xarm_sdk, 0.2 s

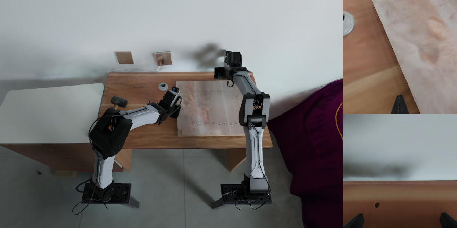R 658 -289 46, 66 0 -75, 0 -100 0, 94. L 423 11 42, 60 -23 -77, -36 -93 0, 0. Camera -106 3 905, 49 2 -87, 1 -100 -2
right.set_servo_cartesian([658.4, -289.4, 46.4, 179.9, -41.2, 0.3])
right.set_gripper_position(844)
left.set_servo_cartesian([422.9, 11.2, 42.4, -179.8, -39.7, -21.5])
left.set_gripper_position(0)

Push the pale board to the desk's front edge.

right.set_servo_cartesian([657.4, -289.7, 44.2, 179.9, -40.9, 0.6])
right.set_gripper_position(850)
left.set_servo_cartesian([425.6, 9.8, 21.7, -180.2, -39.2, -20.9])
left.set_gripper_position(1)
